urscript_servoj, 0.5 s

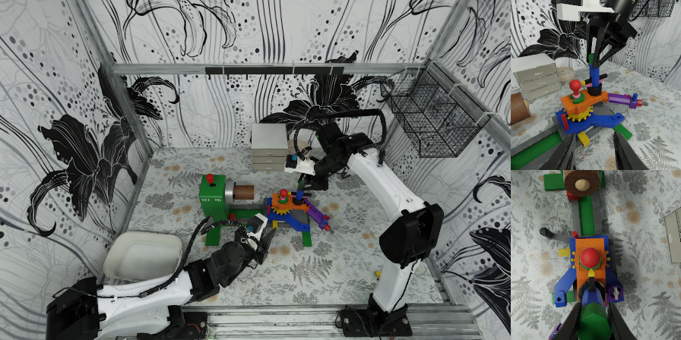R joints 19 108 110 -76 -26 -59, 362 -100 226, 10 49 -86, 99 -14 3, 27. L joints -66 60 26 23 -24 -7, 211 21 218, 76 -63 -17, -64 -77 1, 35. Camera -125 60 884, 64 -1 -77, -1 -100 0
servoj([0.3392, 1.8914, 1.9210, -1.3200, -0.4519, -1.0269]) # right
rq_move(181) # right
servoj([-1.1442, 1.0522, 0.4471, 0.3994, -0.4242, -0.1205]) # left
rq_move(160) # left

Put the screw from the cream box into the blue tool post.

servoj([0.3271, 1.8969, 1.9305, -1.3575, -0.4961, -1.0534]) # right
rq_move(185) # right
rq_move(162) # left
